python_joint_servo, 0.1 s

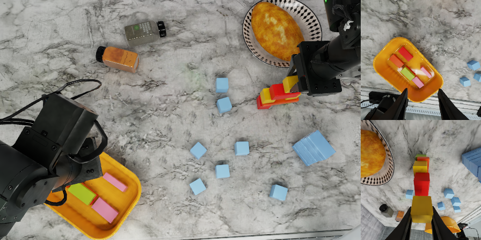R joints 2 111 104 -80 -12 88, 376 -255 148, 4 20 -98, -100 -7 -5, 28. L joints -33 81 79 -79 -6 -42, 232 176 189, 21 1 -98, 16 -99 3, 49. Camera 152 -3 749, 25 -1 -97, -6 -100 0
right.servo_j([0.030, 1.932, 1.807, -1.393, -0.211, 1.540])
right.gripper.move(0.028)
left.servo_j([-0.571, 1.410, 1.381, -1.373, -0.111, -0.734])
left.gripper.move(0.049)

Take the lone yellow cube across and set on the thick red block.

right.servo_j([0.024, 1.928, 1.794, -1.389, -0.211, 1.529])
right.gripper.move(0.000)
left.servo_j([-0.571, 1.394, 1.379, -1.405, -0.124, -0.749])
left.gripper.move(0.050)
